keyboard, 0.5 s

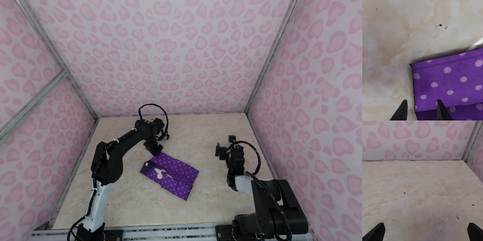R 244 715 467, 7 29 95, 100 -4 -7, 94. L -167 795 458, 2 100 -4, 73 -4 -68, 34. Camera 832, -1 74 67, 100 2 0

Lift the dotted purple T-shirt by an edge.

L> f13 s1 x1
